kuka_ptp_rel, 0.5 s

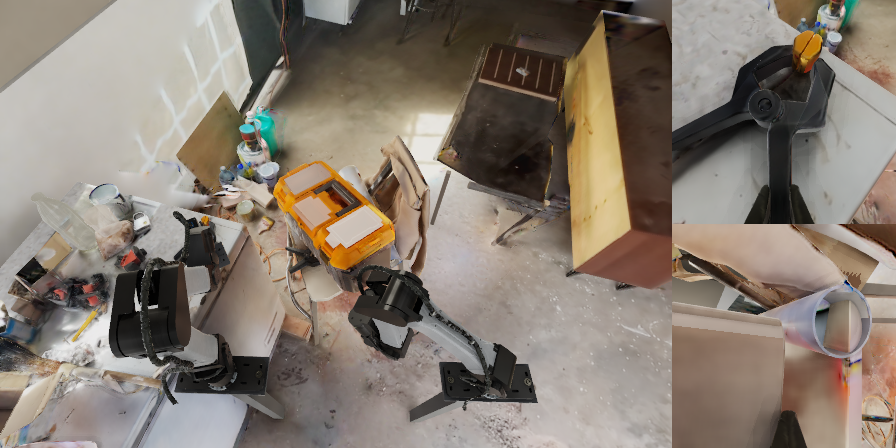R joints 65 153 41 79 67 103, 284 -73 -81, 97 -10 -21, -23 -30 -93, 0. L joints 12 84 22 17 -12 -11, 314 412 28, 63 34 -70, 46 -89 -1, 13. Camera -151 34 910, 54 2 -84, 3 -100 -1

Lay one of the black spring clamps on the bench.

L: PTP_REL {A1 -0.04, A2 0.12, A3 -0.17, A4 0.61, A5 -0.11, A6 -0.16}
L: GRIP(0.0)
